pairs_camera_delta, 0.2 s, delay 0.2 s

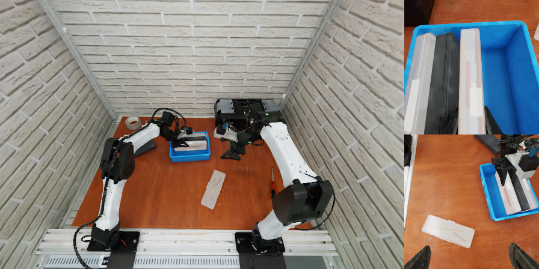R 90 60 649, -68 42 60, 8 -77 63, 86. L -89 54 886, 67 41 62, 7 79 -61, 26. Camera 800, 1 -63 -78

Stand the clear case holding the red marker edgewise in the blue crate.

R: position x=+0 y=+0 z=+0 rotation rx=-0.1 ry=-0.1 rz=+0.0 grip=-26 | L: position x=+0 y=+0 z=+0 rotation rx=-0.1 ry=+0.1 rz=+0.0 grip=+12
